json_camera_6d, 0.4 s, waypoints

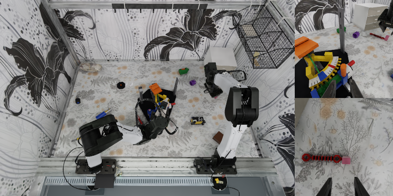R 415 -33 993, 43 31 85, 33 82 -47, 36. L 98 62 884, 43 -58 69, 89 38 -23, 20. Camera 903, -1 -52 -86
{"right": {"position": [0.415, -0.033, 0.993], "rotation": [0.839, -0.480, -0.256, 0.327, 0.821, -0.467], "gripper": 0.036}, "left": {"position": [0.098, 0.062, 0.884], "rotation": [0.129, -0.721, -0.681, 0.895, 0.381, -0.234], "gripper": 0.020}}

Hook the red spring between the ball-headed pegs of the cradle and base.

{"right": {"position": [0.425, -0.030, 0.997], "rotation": [0.826, -0.485, -0.287, 0.308, 0.815, -0.491], "gripper": 0.035}, "left": {"position": [0.098, 0.062, 0.884], "rotation": [0.129, -0.721, -0.681, 0.895, 0.381, -0.234], "gripper": 0.020}}
